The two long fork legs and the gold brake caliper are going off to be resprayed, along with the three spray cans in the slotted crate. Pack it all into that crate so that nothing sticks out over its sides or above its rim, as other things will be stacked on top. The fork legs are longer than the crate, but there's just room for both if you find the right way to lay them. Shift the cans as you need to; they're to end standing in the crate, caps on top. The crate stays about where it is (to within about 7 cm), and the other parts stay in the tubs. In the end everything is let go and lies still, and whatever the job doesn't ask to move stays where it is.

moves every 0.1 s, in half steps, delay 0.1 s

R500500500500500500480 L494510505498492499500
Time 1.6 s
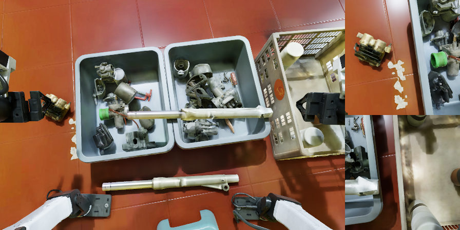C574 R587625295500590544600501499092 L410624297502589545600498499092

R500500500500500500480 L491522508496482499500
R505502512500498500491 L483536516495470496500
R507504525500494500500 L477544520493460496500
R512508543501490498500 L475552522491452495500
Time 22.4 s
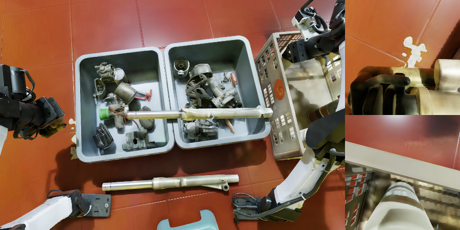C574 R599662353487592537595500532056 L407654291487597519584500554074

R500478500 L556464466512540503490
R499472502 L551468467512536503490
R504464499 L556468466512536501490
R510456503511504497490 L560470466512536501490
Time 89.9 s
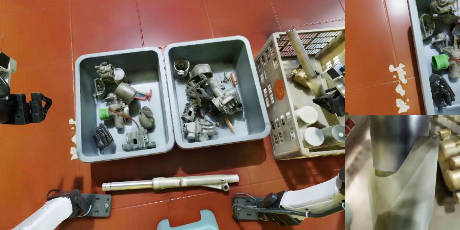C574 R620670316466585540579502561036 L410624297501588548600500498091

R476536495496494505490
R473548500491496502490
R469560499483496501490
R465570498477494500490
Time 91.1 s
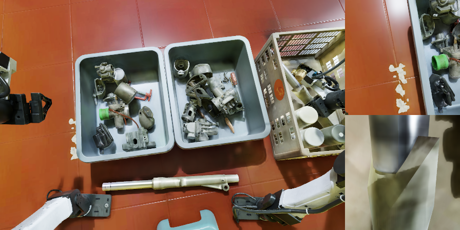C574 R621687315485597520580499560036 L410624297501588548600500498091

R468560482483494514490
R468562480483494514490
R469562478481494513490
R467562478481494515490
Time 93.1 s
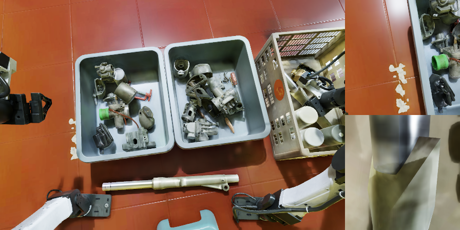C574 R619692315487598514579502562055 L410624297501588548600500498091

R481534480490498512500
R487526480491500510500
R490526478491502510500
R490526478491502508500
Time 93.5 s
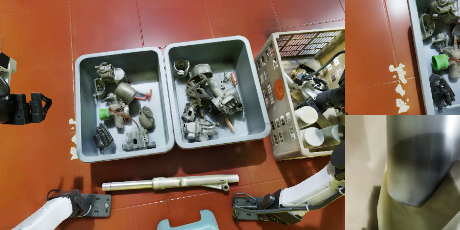C574 R618693315485598514578503563055 L410624297501588548600500498091

R489526480491502508500
R496498478492502506500
R505472476495504503500
R520436483501506498500
R529400486506506493500
R529370492513506491500
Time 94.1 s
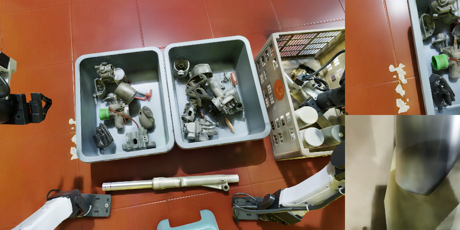C574 R618691313485598511578505562055 L410624297501588548600500498091

R528350498518506489500
R522342504520504489500
R519350508517504491500
R511358505514504494500
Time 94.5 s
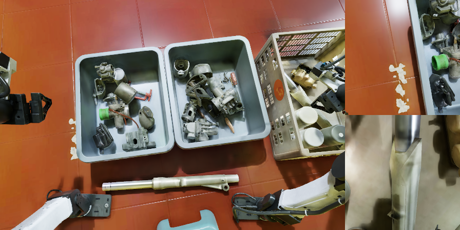C574 R620668314489598517578498562056 L410624297501588548600500498091

R505358504517504492500
R480394490514498494500
R455434474507494496500
R436458462502488499500
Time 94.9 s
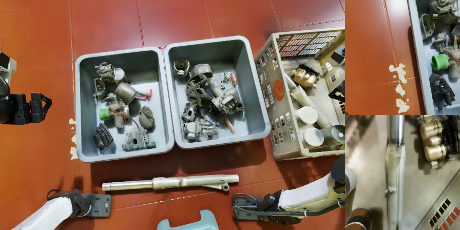C574 R619647314494597524577490562056 L410624297501588548600500498091

R426480453498486501500
R425498444493486502500
R423508442491486502500
R447510455491490502500
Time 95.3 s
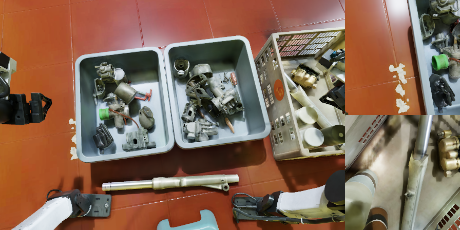C574 R607643308492597524571488569056 L410624297501588548600500498091

R450510456494490500500
R445514452492490500500
R432514447492486498500
R456508460495492496500
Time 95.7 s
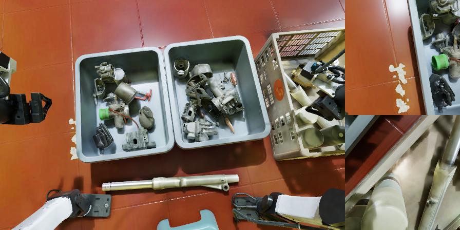C574 R595643302489597521564491576056 L410624297501588548600500498091

R458510460495494496500
R450518456492494498500
R438522450490490497500
R459514463494496498500
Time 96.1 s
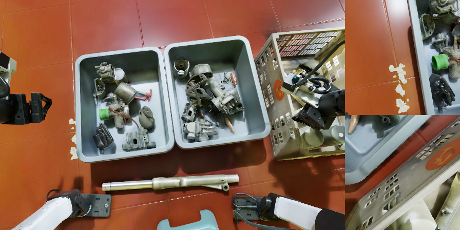C574 R585644296488597519556491582056 L410624297501588548600500498091

R459516463494498498500
R452524457492496498500
R438526450490492497500
R461520463493498496500
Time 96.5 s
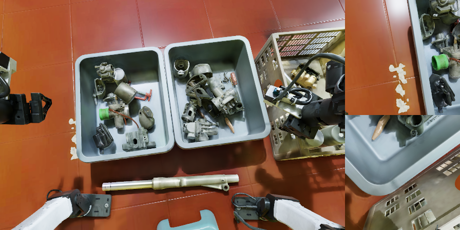C574 R575645290487598517548491587056 L410624297501588548600500498091

R463522464493500496500
R456528460493500496500
R441530451491496495500
R463522464493502496500
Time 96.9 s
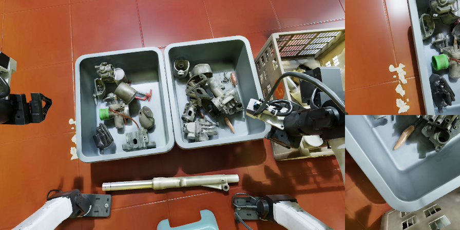C574 R563648283487598514539492592056 L410624297501588548600500498091

R464524466493502496500
R457528462493500496500
R445532454493496496500
R464526466493502496500
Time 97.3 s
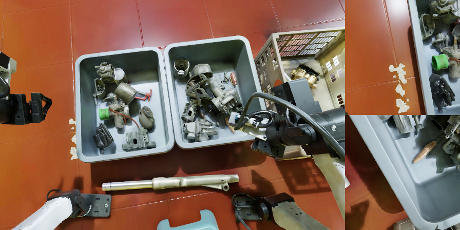C574 R553650277486598512531493595056 L410624297501588548600500498091

R466526467493504494500
R458530465493500494500
R446534457493496494500
R467528469493504494500
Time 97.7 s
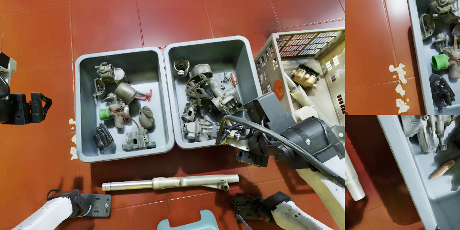C574 R543653271486599509522494597056 L410624297501588548600500498091

R467528469493504494500
R460532467494502492500
R445538459494496492500
R466534473492502491500
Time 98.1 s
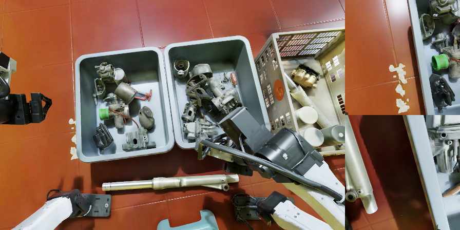C574 R535655266485599508516494599056 L410624297501588548600500498091

R468536474493504489500
R459538471493502489500
R447542461493496489500
R468536474495502490500
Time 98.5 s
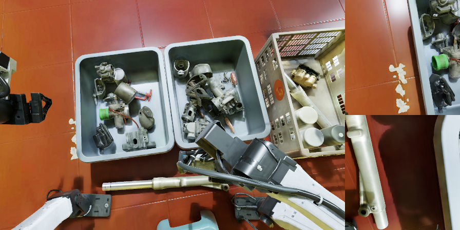C574 R525658260485599505509496600056 L410624297501588548600500498091

R468536476495502490500
R458536473497500491500
R449540468495496490500
R463532478497500491500
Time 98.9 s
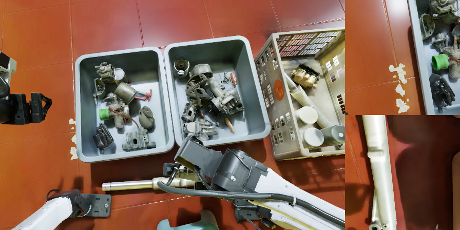C574 R517662254487599502501498600056 L410624297501588548600500498091

R467522486498502493500
R465516490499502496500
R463512491501502498500
R468512495501502498500
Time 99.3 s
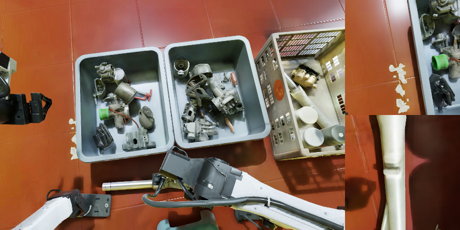C574 R511666249490599500496500600056 L410624297501588548600500498091

R473510498
R477508500501504498500
R481508501
R480506503501504498500
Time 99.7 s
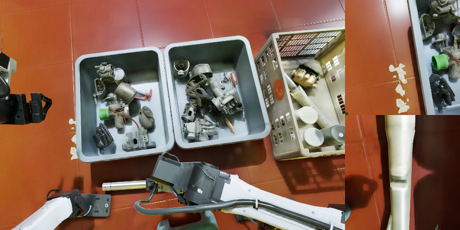C574 R507668247490600499494500600056 L410624297501588548600500498091

R480506503
R481508501501502498500
R484506504
R490506505
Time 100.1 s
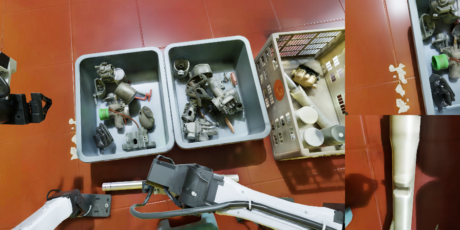C574 R505668246490600499492501600056 L410624297501588548600500498091

R493504508501506498500
R493504508501506498500
R493504508501506498500
R495504509501506498500
R495502509501506498500
R495502509501506498500
R495502509501506498500
R495504509501506498500
R496504507501506498500
R498504508501506498500
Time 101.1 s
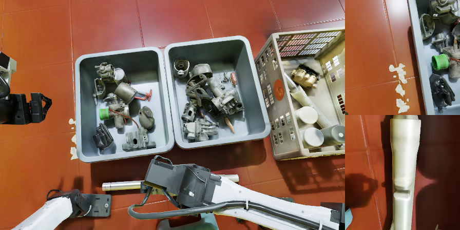C574 R504668246490600499492501600056 L410624297501588548600500498091

R498502508
R498502508
R498502508
R498502508
R498502508
R500504506
R500502506
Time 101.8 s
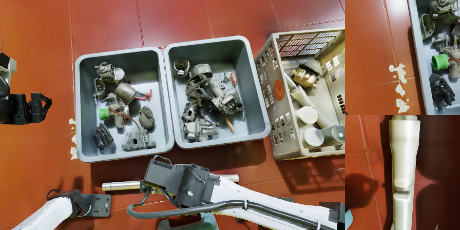C574 R504669246491600499493501600056 L410624297501588548600500498091

R500502506
R500502506
R500502506
R500502506
R500502506
R501500504
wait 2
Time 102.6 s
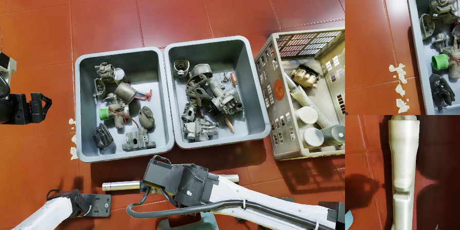C574 R503669246491600498494501600056 L410624297501588548600500498091

R499524504500500500510
R495548503500500500510
R502576501499500496505
R516596494497500489500
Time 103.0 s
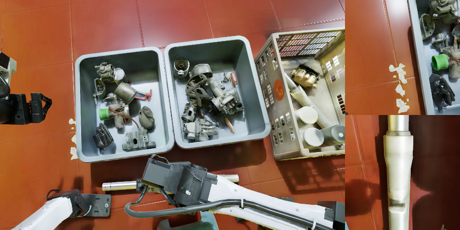C574 R499673247486599500494499600065 L410624297501588548600500498091

R521594494497500489500
R523566494497500489500
R523556494497500491500
R518552495498500493500
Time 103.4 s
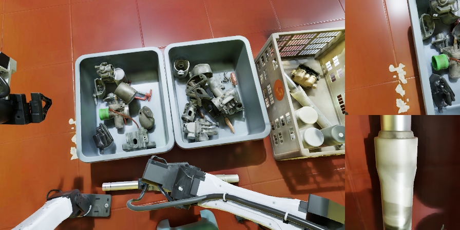C574 R499682248488599499494500600065 L410624297501588548600500498091

R521554492498500491500
R524550490498500491500
R523544494498500491500
R523540492498500491500
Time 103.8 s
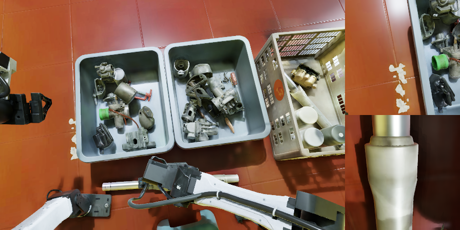C574 R498688248487599500495499600065 L410624297501588548600500498091

R523538492498498491500
R523538492498498491500
R521536492498498493500
R523534492498498491500
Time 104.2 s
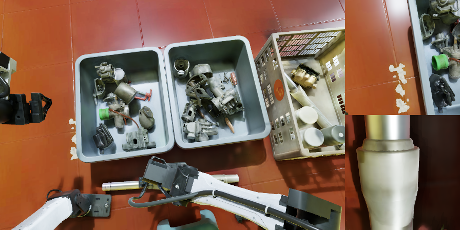C574 R498691248487599500495499600065 L410624297501588548600500498091

R524528490498498491500
R524524490498498493500
R524520490498498493500
R524518490498498493500
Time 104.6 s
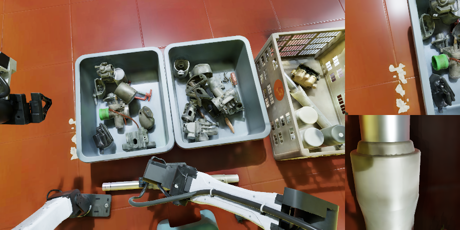C574 R498693248488599500495499600065 L410624297501588548600500498091

R524518490498498493500
R524518490498498493500
R524518490498498493500
R524516490498498493500
R523516492498498493500
R517512492497498495500
R514510494
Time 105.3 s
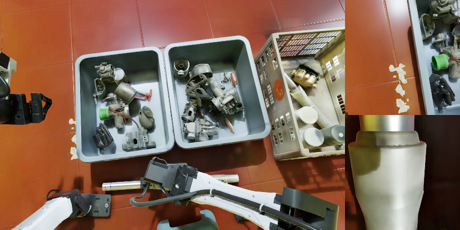C574 R499694248489599500495500600065 L410624297501588548600500498091

R514510494
R514510496
R514510496
R511508497
R511508497
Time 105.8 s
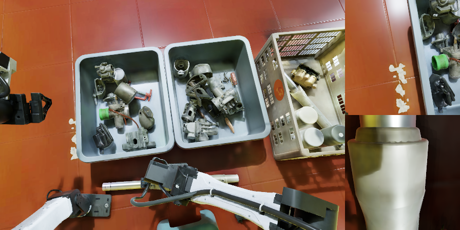C574 R500694248489599499495500600065 L410624297501588548600500498091

R511508497
R509506498
R507504498
R507504498
R505504497
R505504497
R504504499
R505504497
R505504497
R505504497501500498460
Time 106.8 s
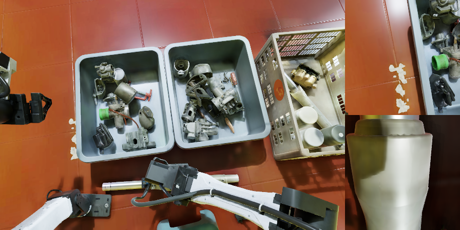C574 R500695247490599499495500600065 L410624297501588548600500498091

R505504497501500498460
R505504497501498498460
R506504502502500499467
R506502502502500499467
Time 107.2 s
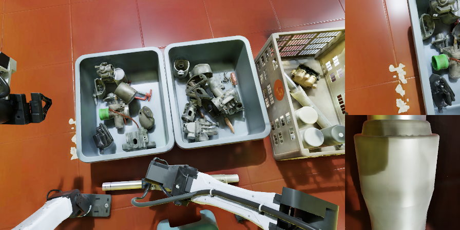C574 R500695247490599498495501600033 L410624297501588548600500498091

R506504502501500498467
R506504502
R506504502
R506504502
R506502502
R493482502504498501490
R482460505505498506490
R467438511505500512490
R454416515507500519490
R438396519513500525490
R424380523519500533490
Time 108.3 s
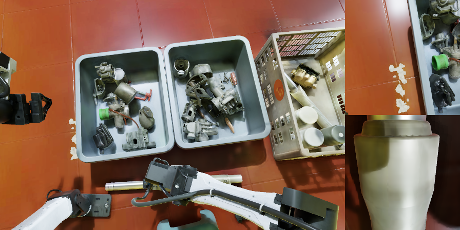C574 R503693247495600498495502600033 L410624297501588548600500498091

R428376525533500537490
R443378523544502536490
R462376522552504534490
R471374527559506534490
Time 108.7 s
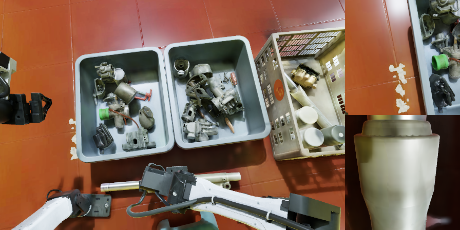C574 R500687247492599512492488599033 L410624297501588548600500498091

R477390529545508530490
R481410528532510526490
R481426528522508523490
R481428523518506522490
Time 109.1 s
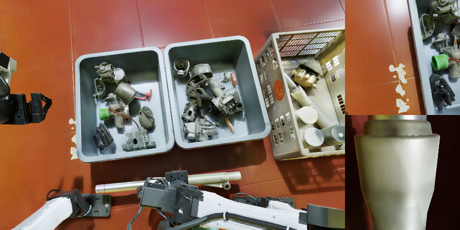C574 R499682248489596524492475597033 L410624297501588548600500498091

R478428518516504524490
R476426518515504525490
R476426518515504525490
R476426518515504525490
R475426520515504525490
R475426520515504525490
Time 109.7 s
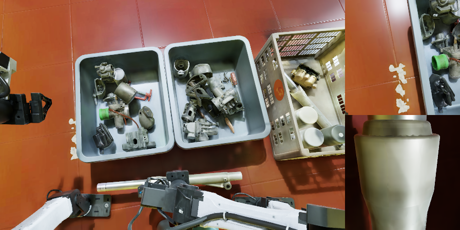C574 R500683249490596525493474596033 L410624297501588548600500498091

R476428518514504523490
R475434515512502522490
R475436513512502522490
R475436513512502522490
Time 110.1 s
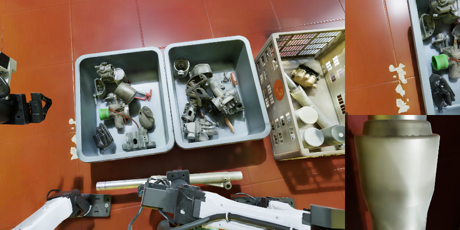C574 R500682249489596526494473596033 L410624297501588548600500498091

R475436513512502522490
R475436513512502522490
R475436513512502522490
R476440512511502520490
R478452510508502517490
R479466508505502512490
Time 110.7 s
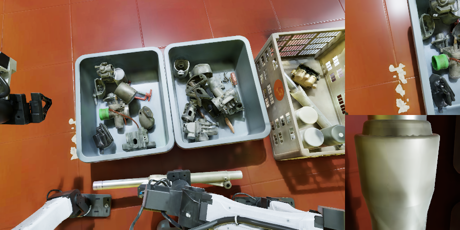C574 R499677250484594530496469595033 L410624297501588548600500498091

R482476505503500509490
R482476505502500507490
R482476505502500507490
R482476505502500507490
R480476504503500509490
